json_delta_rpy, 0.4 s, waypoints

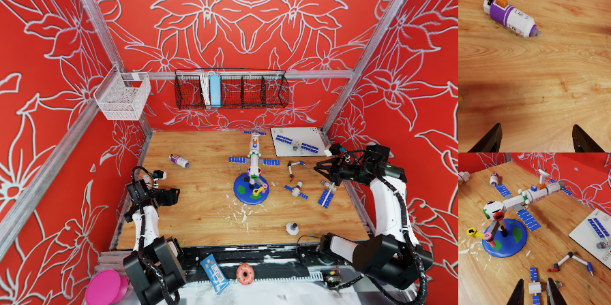R 266 -274 265, 59 64 -50, 75 -67 3, 24. L 261 344 100, 70 -26 -67, -12 -96 24, 71. Camera -148 96 863, 64 -2 -77, -3 -100 1

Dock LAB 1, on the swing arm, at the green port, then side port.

{"right": {"position": {"x": -3.9, "y": 1.2, "z": -2.9}, "rotation": {"roll": 0.5, "pitch": 1.5, "yaw": 0.0}}, "left": {"position": {"x": 4.1, "y": 57.2, "z": -8.6}, "rotation": {"roll": -2.9, "pitch": 1.2, "yaw": 11.4}, "grip": 0.76}}
